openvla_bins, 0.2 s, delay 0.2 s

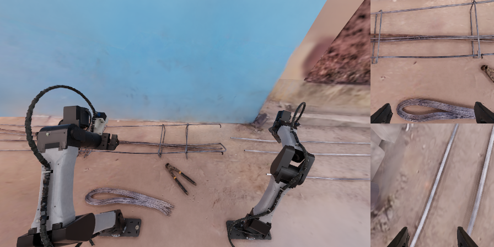R 597 80 891, 54 29 79, 34 79 -51, 57. L -346 83 613, -2 20 98, 100 6 1, 93. Camera 828, 2 -65 -76

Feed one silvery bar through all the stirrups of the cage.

142 131 148 131 139 140 153 128 128 128 128 128 128 255
